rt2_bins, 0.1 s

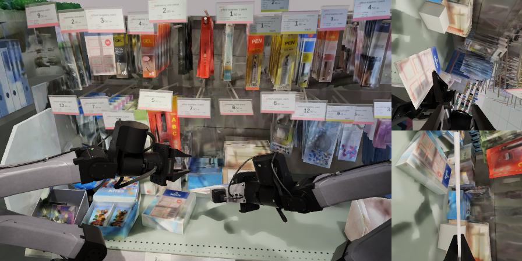R 216 -33 178, 67 64 -38, 42 10 90, 2. L 181 85 274, 63 -72 -29, 37 -5 93, 37. Camera -484 -8 642, 92 9 -38, 10 -99 0

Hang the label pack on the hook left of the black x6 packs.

0 128 128 128 128 127 129 255 128 128 127 129 128 128 154
